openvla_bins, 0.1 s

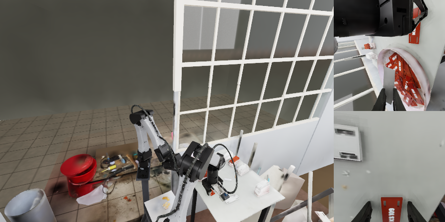R 260 463 922, 10 89 44, -90 27 -35, 51. L 155 347 946, 83 34 45, -47 86 21, 12. Camera 800, 0 -91 -40

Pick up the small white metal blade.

128 128 128 128 128 129 45 128 128 128 128 128 128 14
